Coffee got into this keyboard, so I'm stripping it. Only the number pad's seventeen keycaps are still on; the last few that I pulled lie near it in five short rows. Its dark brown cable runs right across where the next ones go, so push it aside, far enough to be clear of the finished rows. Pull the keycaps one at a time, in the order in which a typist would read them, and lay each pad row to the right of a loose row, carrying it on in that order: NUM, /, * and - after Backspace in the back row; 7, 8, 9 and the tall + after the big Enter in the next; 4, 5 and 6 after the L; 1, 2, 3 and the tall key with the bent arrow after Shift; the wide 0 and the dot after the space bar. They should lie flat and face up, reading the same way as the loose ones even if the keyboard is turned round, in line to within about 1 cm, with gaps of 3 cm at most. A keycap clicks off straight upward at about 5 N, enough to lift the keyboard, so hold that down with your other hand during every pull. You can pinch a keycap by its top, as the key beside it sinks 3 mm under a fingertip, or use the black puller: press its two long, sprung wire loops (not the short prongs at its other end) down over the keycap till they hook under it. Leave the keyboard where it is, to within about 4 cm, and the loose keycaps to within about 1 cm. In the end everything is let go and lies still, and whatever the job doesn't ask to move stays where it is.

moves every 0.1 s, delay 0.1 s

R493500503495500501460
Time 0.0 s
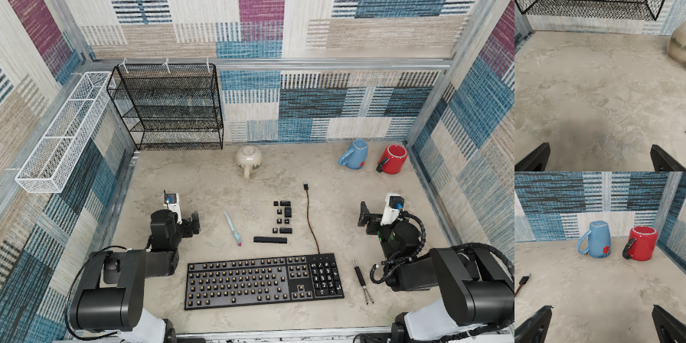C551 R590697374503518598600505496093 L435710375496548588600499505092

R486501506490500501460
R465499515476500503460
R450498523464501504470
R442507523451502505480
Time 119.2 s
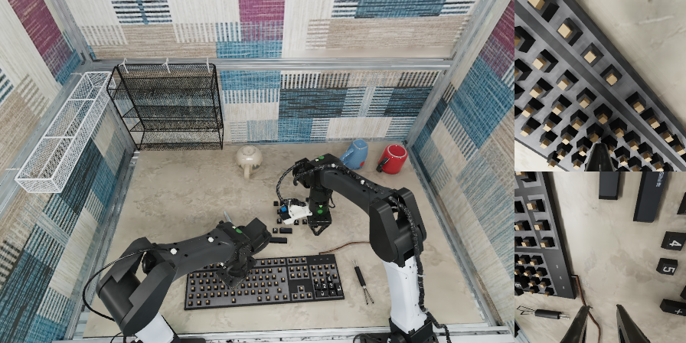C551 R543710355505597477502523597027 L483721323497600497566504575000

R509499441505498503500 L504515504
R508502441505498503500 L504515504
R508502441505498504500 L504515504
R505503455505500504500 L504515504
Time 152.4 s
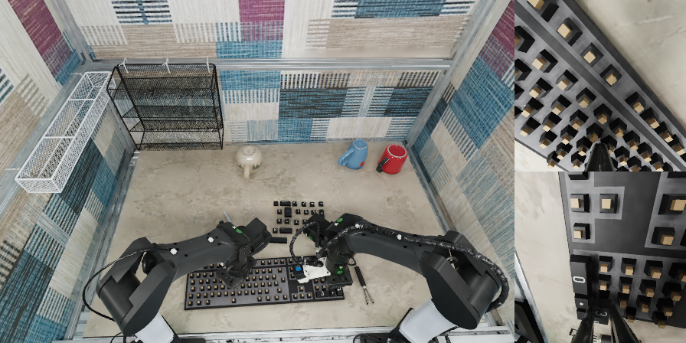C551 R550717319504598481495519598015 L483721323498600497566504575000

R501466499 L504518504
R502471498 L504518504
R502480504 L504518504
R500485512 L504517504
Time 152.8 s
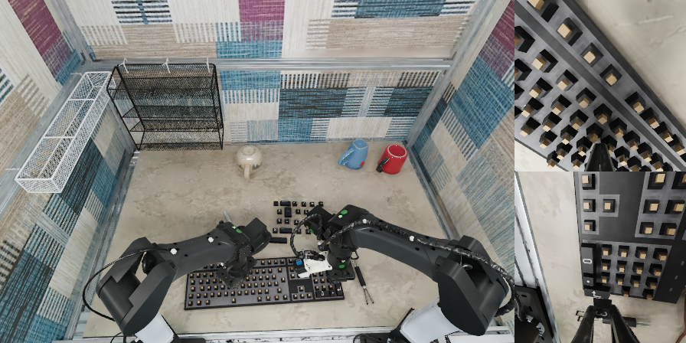C551 R549709319503598481495519598015 L483721323498600497566504575000

R497488531501502501490 L504518504
R496492548501503501490 L504517504
R495496559 L504517504
R494498560501501500490 L504517504
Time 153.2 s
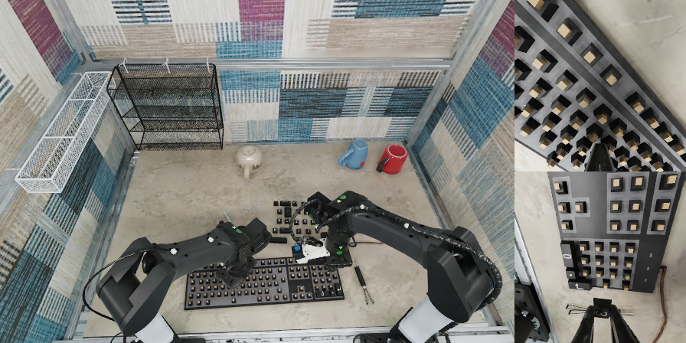C551 R548707330502598481500519598015 L483721323498600497566504575000

R495501559501500500490 L504517504
R495503558500500500490 L504517504
R496507558500500500490 L504517504
R497510557500500500490 L504517504
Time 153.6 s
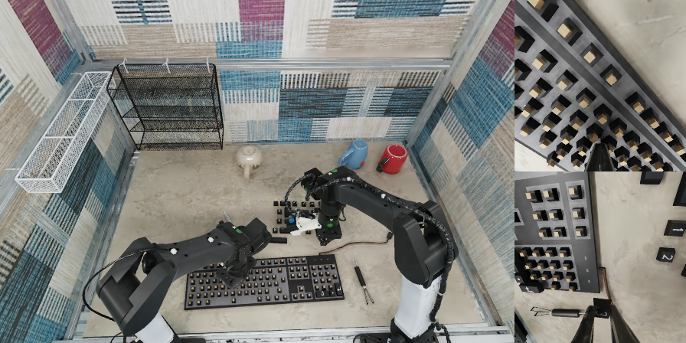C551 R546709350502598482504518598015 L483721323498600497566504575000

R498513543 L504517504
R499515530499499500490 L504517504
R501513513 L504516504
R500511507 L504516504
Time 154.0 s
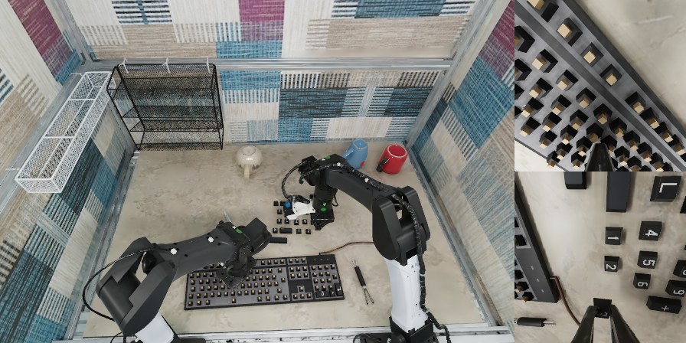C551 R545715364502598481506519598015 L483721323498600497566504575000

R500509504 L504516504
R499510504 L504516504
R500513502 L504516504
R499514501 L504516504
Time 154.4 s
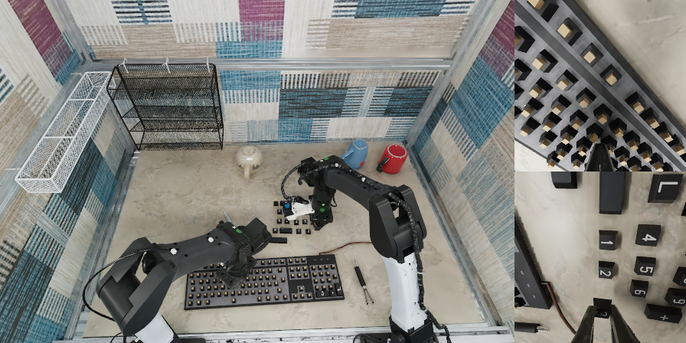C551 R545718365502598481505519598015 L483721323498600497566504575000

R499513501 L504516504
R498512501 L504515504
R498510501 L504515504
R498509500 L504515504
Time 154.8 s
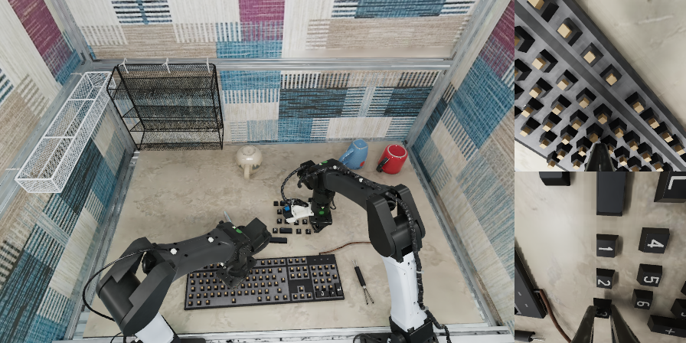C551 R545721364502598481505519598015 L483721323498600497566504575000

R498507500 L504515504
R499505501 L504515504
R499503501 L504515504
R500503500 L504515504
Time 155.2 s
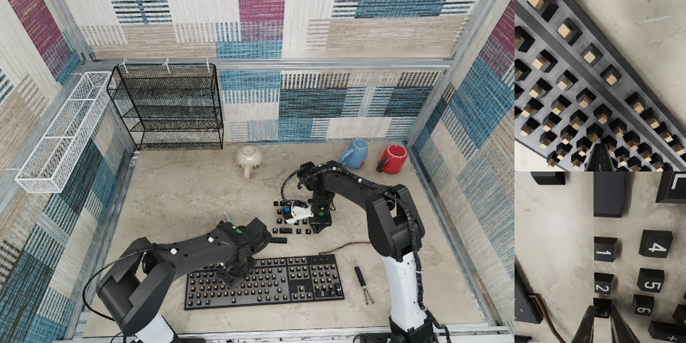C551 R545722365502598481505519598015 L483721323498600497566504575000

R499502500 L504515504
R500502500 L504515504
R500502500 L504515504
L504514504
L504514504
L504514504
L504514504
L504514504
R499500499500500501514 L504514504
R499500500500500501507 L504514504
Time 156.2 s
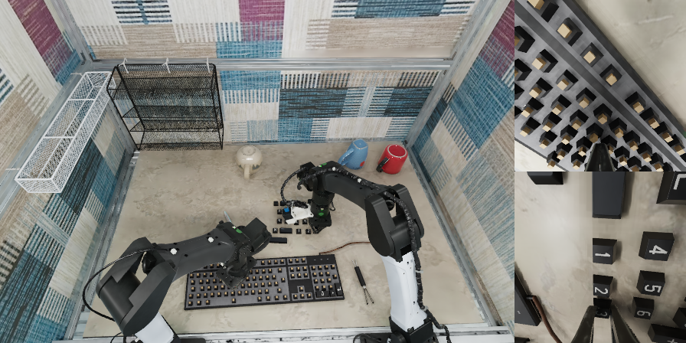C551 R545723365502598481505519598015 L483721323498600497566504575000

R499500500500500501505 L504514504
L504514504
L504514504
L504514504
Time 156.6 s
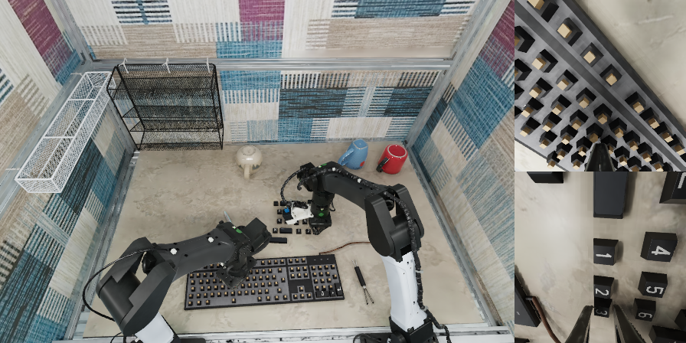C551 R545724365502598481504519598021 L483721323498600497566504575000

L504514504
R500489502 L504514504
R500480503 L504514504
R502465494502500500500 L504514504
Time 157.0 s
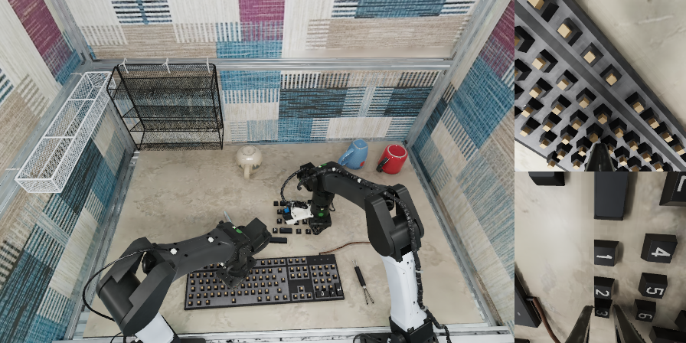C551 R545723364501598481504519598021 L483721323498600497566504575000

R503454485504499500500 L504514504
R510455457505498499525 L504515504
R515459434506497499525 L504515504
R517473419507496499513 L504515504
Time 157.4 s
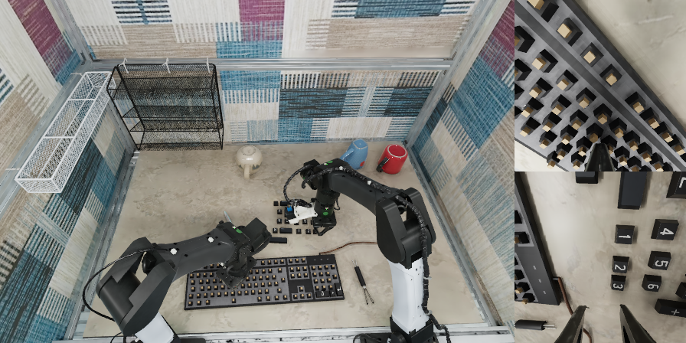C551 R547714357501598482503518598039 L483721323498600497566504575000

R515486423509497500500 L504515504
R514496429509498500500 L504515504
R514501431509499500500 L504515504
R509503450508500501500 L504515504
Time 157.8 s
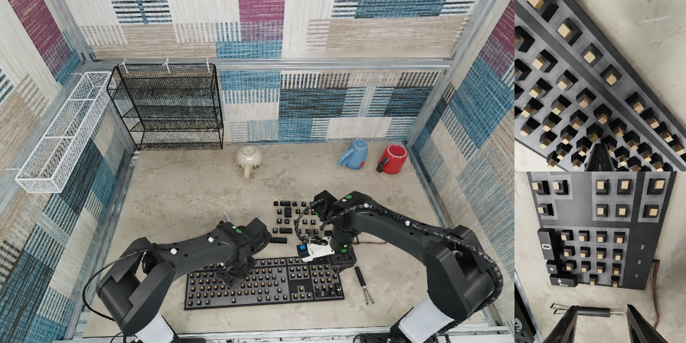C551 R553710328503599485495515599046 L483721323498600497566504575000

R506504466506502501500 L504515504
R501507489505504501500 L504515504
R500510498504504500500 L504515504
R498511504504503500500 L504515504
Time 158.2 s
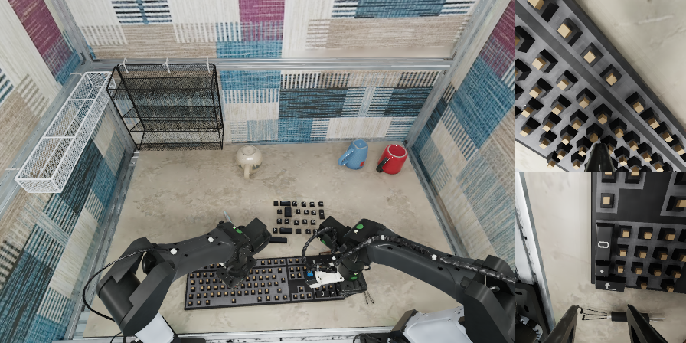C551 R556711315503599488493512599046 L483721323498600497566504575000

R497512505504502500500 L504515504
R498511505504502500500 L504515504
R499512505503502500500 L504515504
R498509506503502500500 L504515504
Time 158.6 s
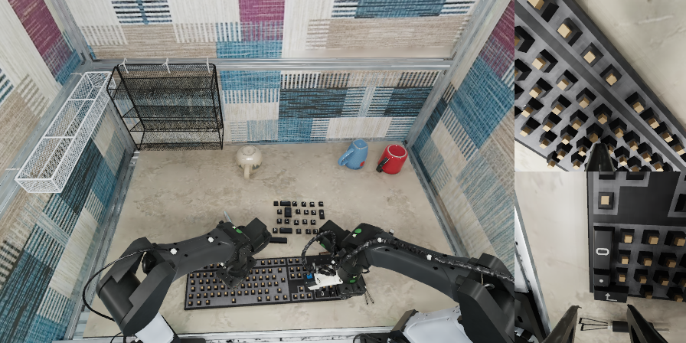C551 R556716315502599489494511599046 L483721323498600497566504575000

R498508506503502500500 L504516504
R499507506503502500500 L504516504
R500506505503502499500 L504516504
R500505505503502499500 L504516504
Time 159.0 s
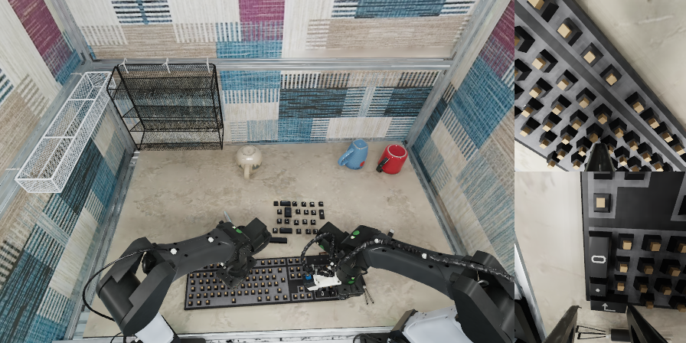C551 R555718315502599489494511599046 L483721323498600497566504575000

R500504505503502499500 L504516504
R501503505502502499500 L504516504
R501501504502502499500 L504516504
R501501504 L504516504
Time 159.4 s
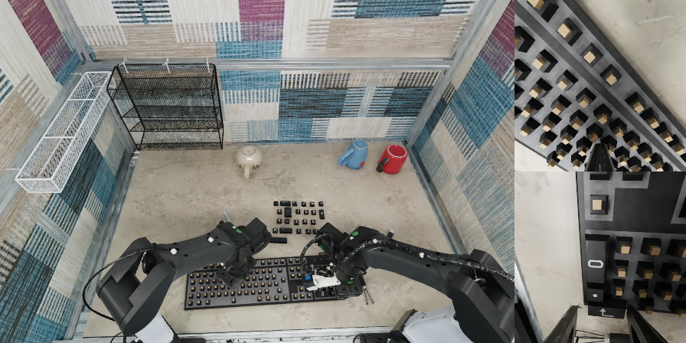C551 R555719316501599489494511599046 L483721323498600497566504575000

R501500503 L504516504
R501500503 L504516504
R501500503 L504516504
R501500502 L504516504
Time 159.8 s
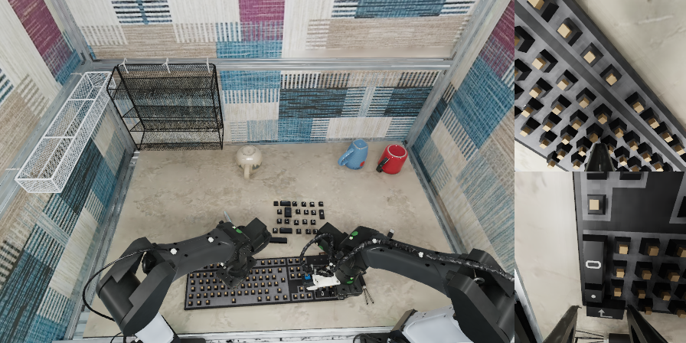C551 R555719316502600490494510599046 L483721323498600497566504575000

L504516504
L504516504
L504516504
L504516504
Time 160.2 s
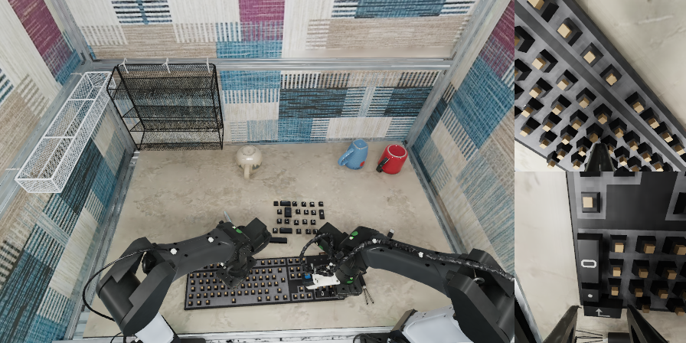C551 R555719316502600491496509600046 L483721323498600497566504575000

L504516504
R500499500500499500460 L504516504
R500499500500499500460 L504516504
R500499500500499500466 L504516504
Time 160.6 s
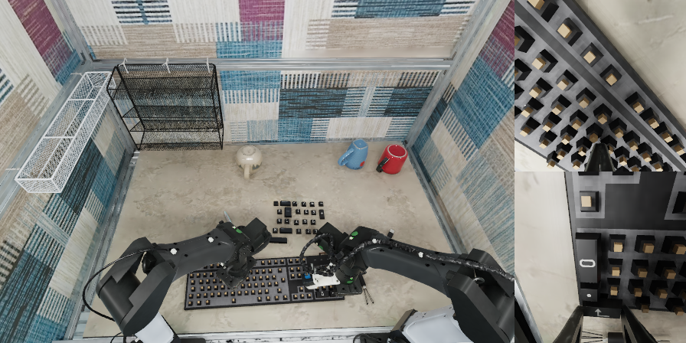C551 R555720316502600491496509600034 L483721323498600497566504575000

R500499500500500500466 L504516504
R500499500500500500466 L504516504
R499495501 L504516504
R499491502 L504516504
R499482503 L504517504
R499473502 L504517504
R498466502 L504517504
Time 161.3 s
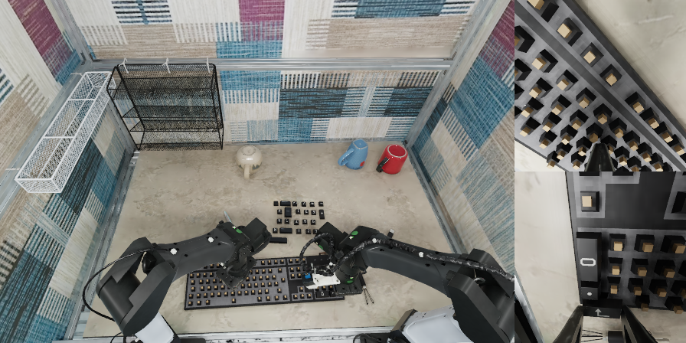C551 R555718317503600491496509599034 L483721323498600497566504575000

R499465500 L504517504
R502471498 L504517504
R503476497 L504517504
R502483504 L504517504
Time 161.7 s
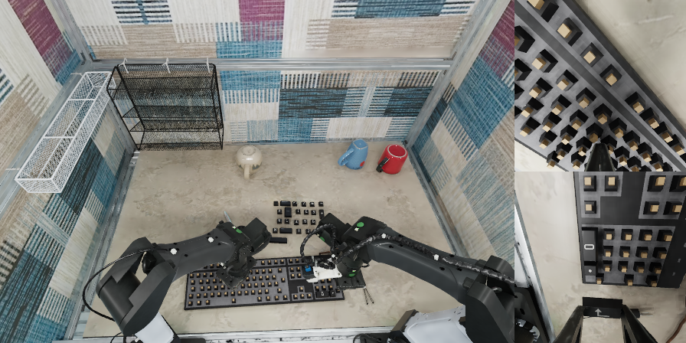C551 R554709318502600492496508600034 L483721323498600497566504575000

R501488512 L504517504
R499492533500501500490 L504517504
R499496550500502500490 L504517504
R497499561 L504517504
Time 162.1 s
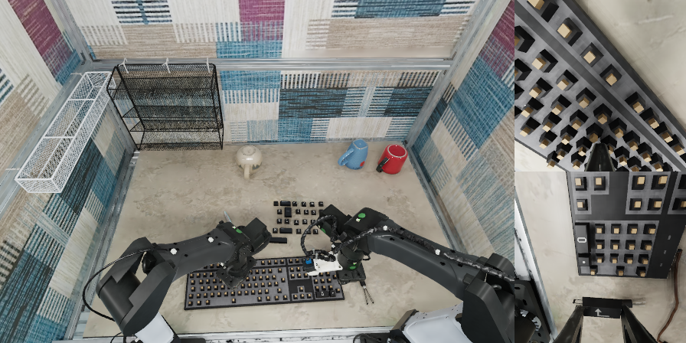C551 R555706323502600491499509600034 L483721323498600497566504575000

R496500564501500500490 L504517504
R495503564501499501490 L504517504
R495506565501499501490 L504517504
R497511564501500501490 L504517504
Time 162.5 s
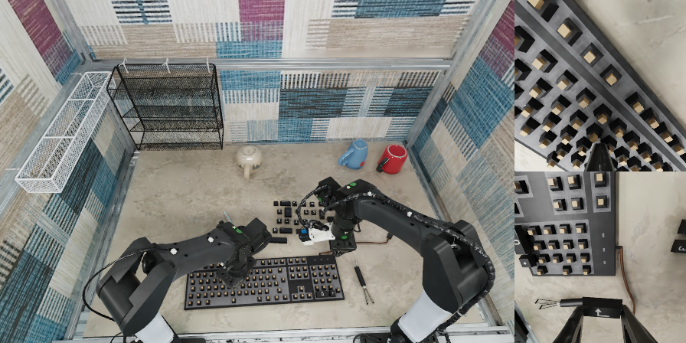C551 R554707343502600490504510599034 L483721323498600497566504575000

R497514564 L504517504
R498517549501499500490 L504517504
R498519536 L504517504
R499518518 L504517504
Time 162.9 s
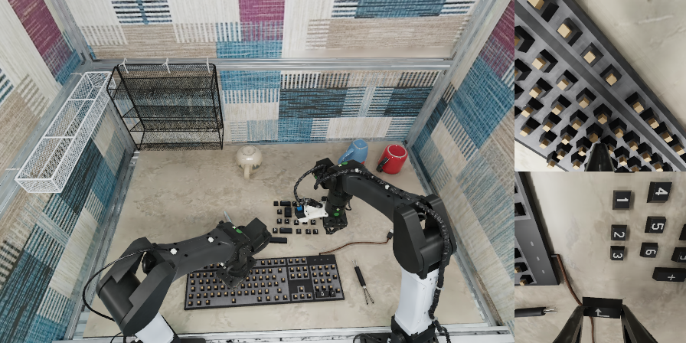C551 R553712361502600490506509599034 L483721323498600497566504575000

R498516511 L504517504
R499514509 L504517504
R500515506 L504517504
R500517503 L504517504
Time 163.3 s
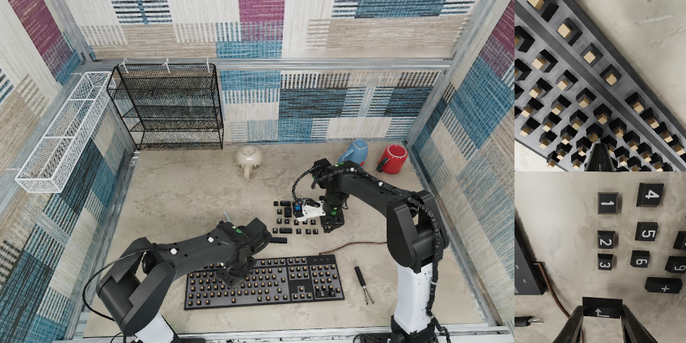C551 R553715364502600491505509599034 L483721323498600497566504575000

R501519501 L504517504
R500517501 L504517504
R499516500 L504517504
R499514500 L504517504
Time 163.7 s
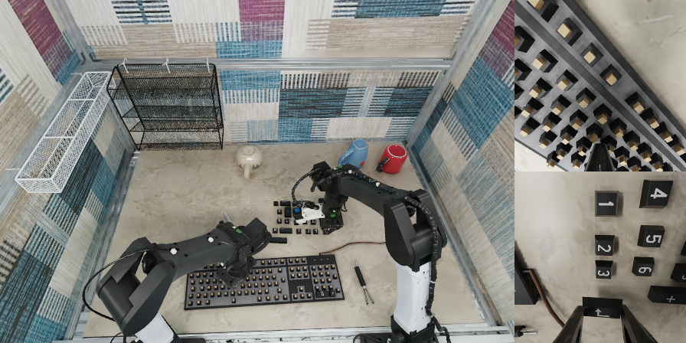C551 R552719364501600492505508600035 L483721323498600497566504575000

R499513500 L504516504
R500511500 L504516504
R500509500 L504516504
R500508500 L504516504
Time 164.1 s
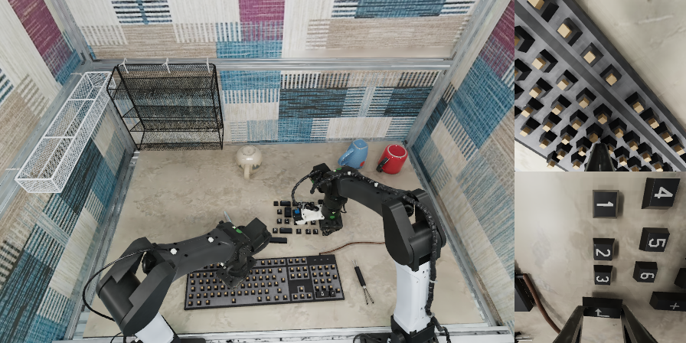C551 R552721364501600492505508600035 L483721323498600497566504575000

R500507499 L504516504
R501507499 L504516504
R501507499 L504516504
R501506499 L504516504
R500504499 L504516504
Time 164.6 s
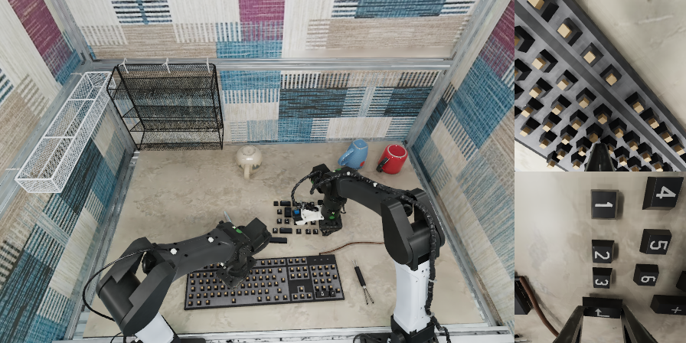C551 R552722365501600492505508600035 L483721323498600497566504575000

L504515504
L504515504
L504515504
R500500500500500500514 L504515504
R500500500500500500507 L504515504
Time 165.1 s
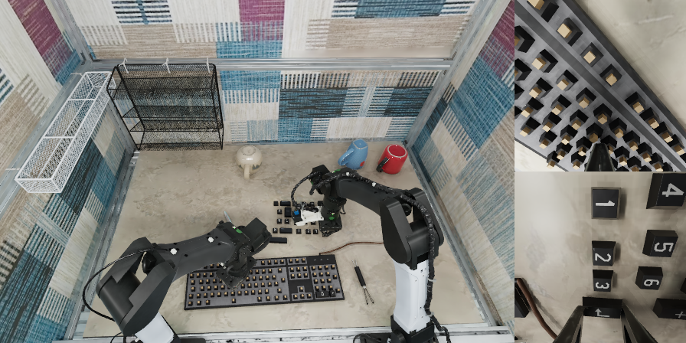C551 R552723364502600491505509600035 L483721323498600497566504575000

R500500500500500500506 L504515504
L504515504
L504515504
L504515504
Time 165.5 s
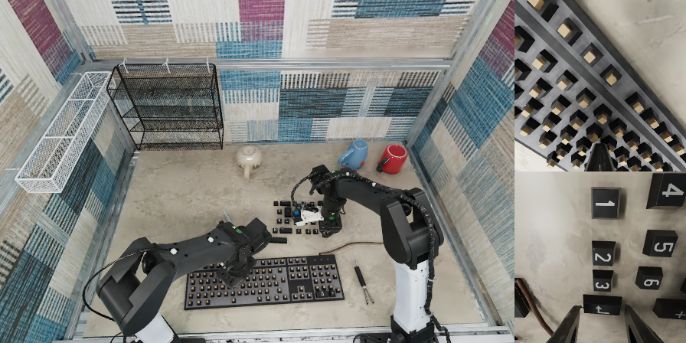C551 R552723364502600491505509600041 L483721323498600497566504575000

L504515504
R500490501 L504515504
R500481501 L504515504
R499469494498500500500 L504514504
R497457488 L504514504
R493456466498499501485 L504514504
R488457446498498501485 L504514504
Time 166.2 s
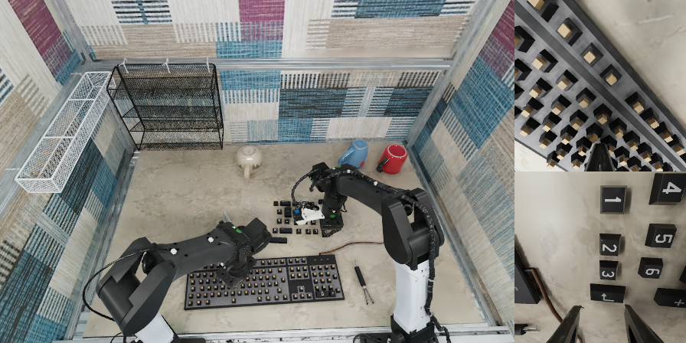C551 R553719363503599488504511599038 L483721323498600497566504575000

R485467431497497501492 L504514504
R485480425495498501500 L504514504
R486491427494500501500 L504514504
R486495429495501502500 L504514504
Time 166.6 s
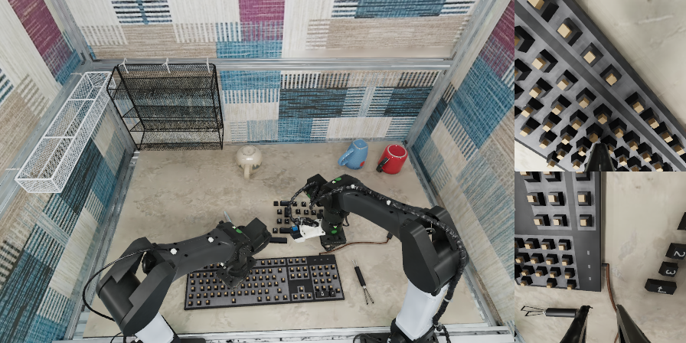C551 R549711345504599487498513599027 L483721323498600497566504575000

R484496431497501503500 L504514504
R483496432498502504500 L504514504
R484497449499503504500 L504514504
R486499464500505504500 L504514504
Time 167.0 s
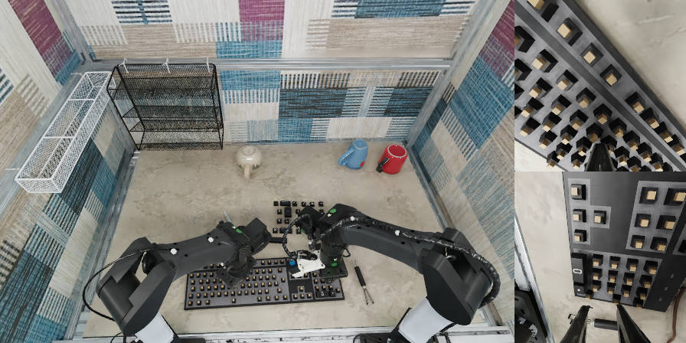C551 R546711319507598482491518598027 L483721323498600497566504575000

R490504483500506504500 L504514504
R492507492500506504500 L504514504
R493508498501505504500 L504515504
R492508499501503504500 L504515504
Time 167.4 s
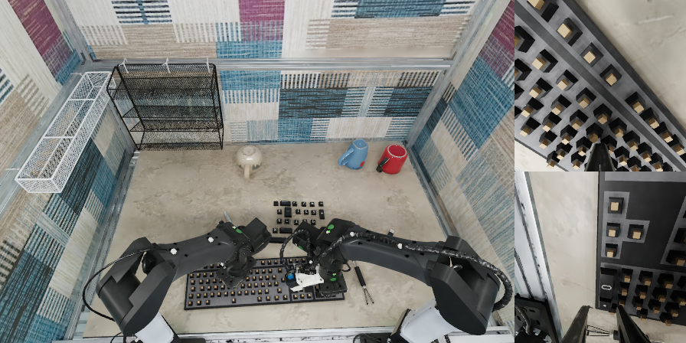C551 R545714313506598482493519598027 L483721323498600497566504575000

R493508499500503503500 L504515504
R493508499500502503500 L504515504
R494508499500502502500 L504515504
R495507499 L504515504
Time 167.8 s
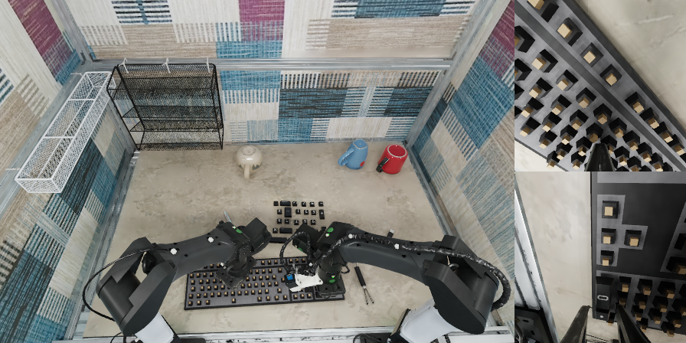C551 R544717313505598483494518598027 L483721323498600497566504575000

R495505500 L504515504
R495504500 L504515504
R496504499 L504515504
R497503499 L504515504
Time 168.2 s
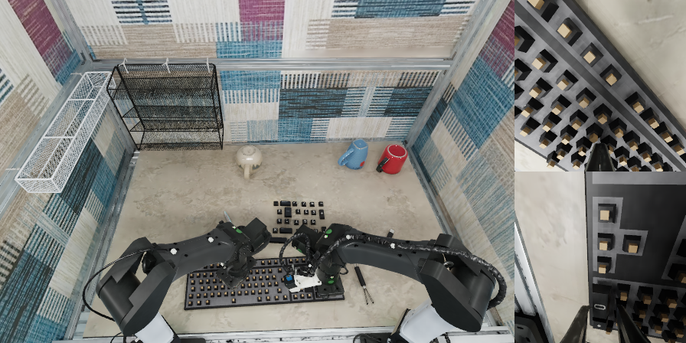C551 R544719314505598483494517598027 L483721323498600497566504575000

R497502499 L504515504
R497501499 L504515504
R497500499 L504515504
R497500499 L504515504
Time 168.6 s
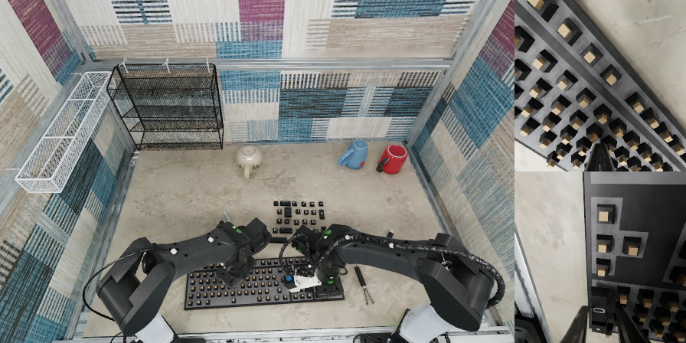C551 R544720314505598483494517598027 L483721323498600497566504575000

R497500499 L504515504
R497500499 L504516504
R498500498 L504516504
R498500498 L504516504
L504516504
L504516504
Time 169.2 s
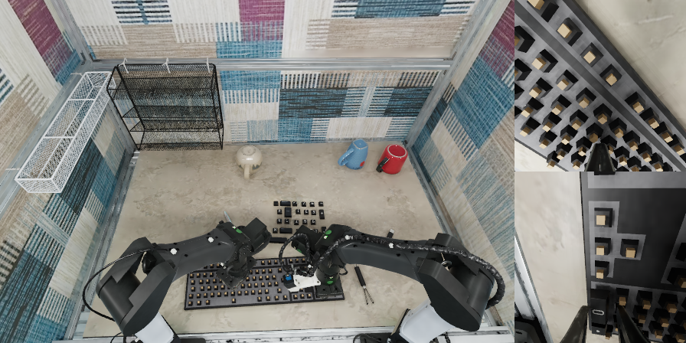C551 R543720314504599483495517598027 L483721323498600497566504575000

R500500499499500501473 L504516504
R500500499499500501473 L504516504
R499499501500499501486 L504516504
R499499501500499501486 L504517504
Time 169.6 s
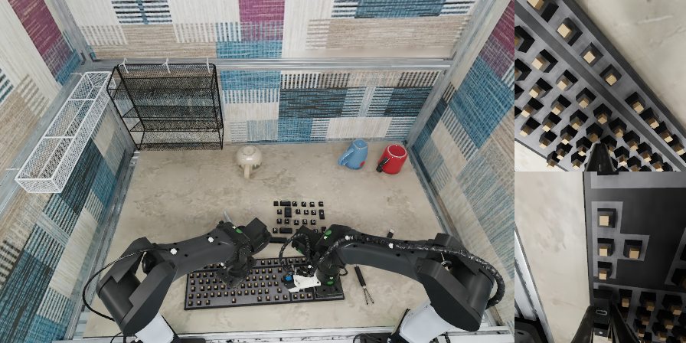C551 R543720313503598482496518598015 L483721323498600497566504575000

R499499501500500501486 L504517504
R499495501 L504517504
R499490501 L504517504
R499482501 L504517504
R499473501 L504517504
R499466500 L504517504
R499460500 L504517504
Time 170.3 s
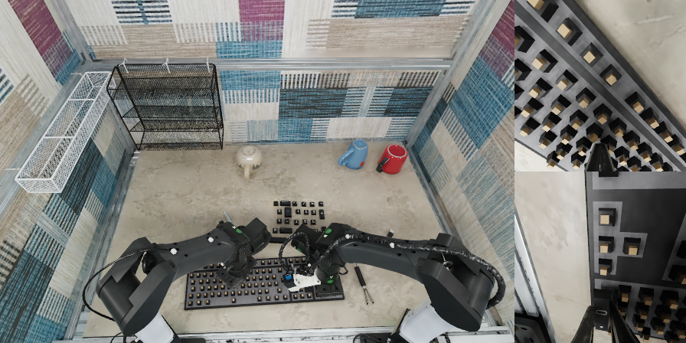C551 R543719313504598482496518598015 L483721323498600497566504575000

R502465499 L504518504
R505471498 L504517504
R504480504 L504517504
R501485511 L504517504
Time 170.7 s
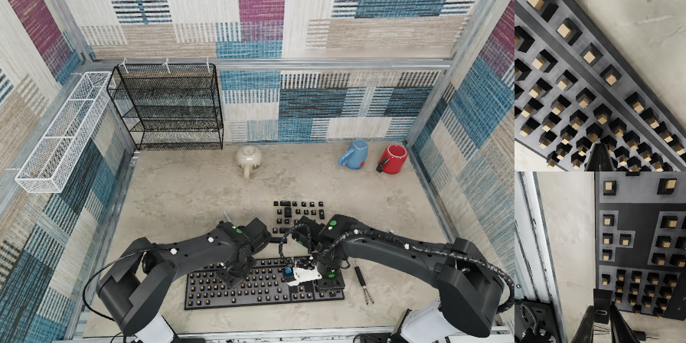C551 R542709314501598482496518598015 L483721323498600497566504575000

R494489530501501499490 L504517504
R490493545500502498490 L504517504
R486497555 L504517504
R486499557501501498490 L504517504
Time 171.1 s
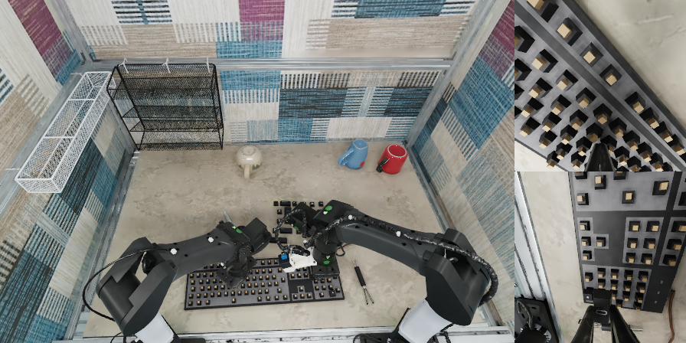C551 R538706323501598481499519598015 L483721323498600497566504575000

R487502555501500498490 L504517504
R489504555501501498490 L504517504
R490508555 L504517504
R490510555501501497490 L504517504
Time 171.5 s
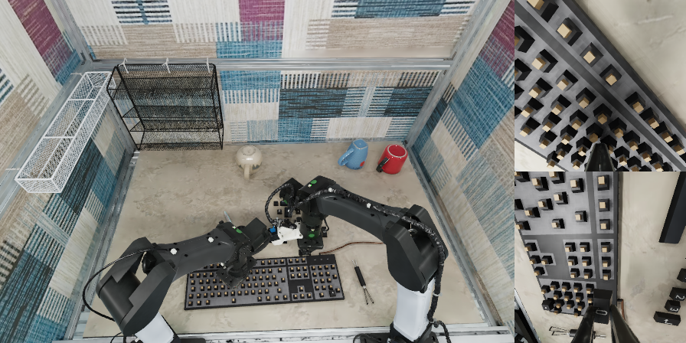C551 R532708340499598481503519598015 L483721323498600497566504575000

R494514543500500497490 L504517504
R498516530500500496490 L504517504
R504515513500499496490 L504517504
R505512506501498497490 L504517504
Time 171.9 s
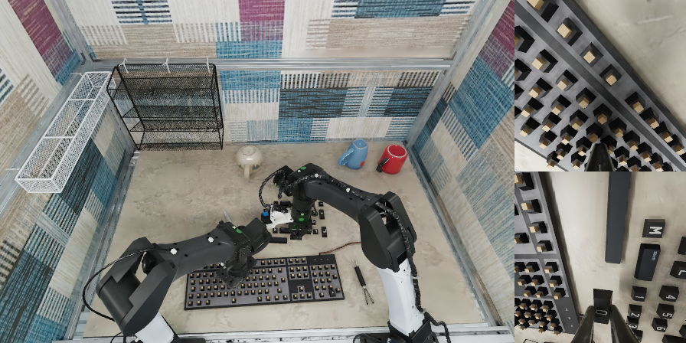C551 R528715355499598481506520598015 L483721323498600497566504575000

R505510505502498497490 L504517504
R505512504502498497490 L504516504
R506514503501498497490 L504516504
R506515502501498497490 L504516504
